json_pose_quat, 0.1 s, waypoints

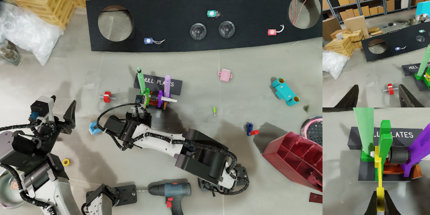R 327 57 74, 72 -27 -64, -33 -94 4, 9. L 322 289 296, 93 -31 -19, -34 -92 -16, 59. Camera 87 17 829, 30 -5 -95, -15 -99 0
{"right": {"position": [0.327, 0.057, 0.074], "rotation": [0.087, 0.895, -0.141, 0.413], "gripper": 0.009}, "left": {"position": [0.322, 0.289, 0.296], "rotation": [0.051, 0.747, -0.187, 0.636], "gripper": 0.059}}

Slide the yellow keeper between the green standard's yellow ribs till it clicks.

{"right": {"position": [0.329, 0.058, 0.074], "rotation": [0.079, 0.894, -0.141, 0.418], "gripper": 0.000}, "left": {"position": [0.321, 0.289, 0.296], "rotation": [0.051, 0.744, -0.192, 0.638], "gripper": 0.060}}
